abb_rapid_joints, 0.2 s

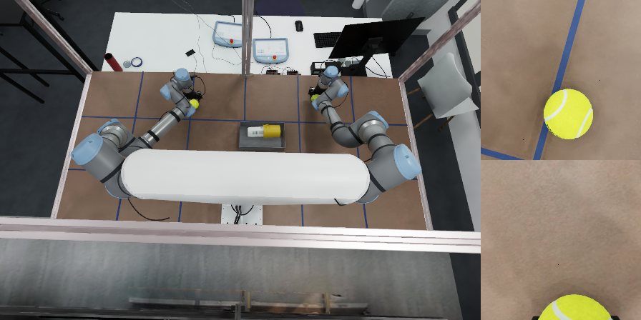R joints 67 -41 26 -53 131 49, 783 -530 32, 0 0 -100, -28 -96 0, 68. L joints -59 -129 -72 -98 -128 -57, 678 352 118, -1 0 -100, 24 -97 0, 87. Camera -176 5 1581, 29 1 -96, 2 -100 0
T_ROB_R: MoveAbsJ [67.0,-40.5,26.4,-52.6,130.5,49.1], vmax, fine, tool0;
T_ROB_R: g_MoveTo 68.1;
T_ROB_L: MoveAbsJ [-58.5,-128.9,-72.2,-98.4,-127.8,-56.7], vmax, fine, tool0;
T_ROB_L: g_MoveTo 87.0;

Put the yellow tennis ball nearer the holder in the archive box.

T_ROB_R: MoveAbsJ [67.5,-41.9,30.3,-55.6,130.8,48.4], vmax, fine, tool0;
T_ROB_R: g_MoveTo 27.5;
T_ROB_L: MoveAbsJ [-58.5,-129.7,-69.8,-100.1,-127.7,-56.7], vmax, fine, tool0;
T_ROB_L: g_MoveTo 87.2;
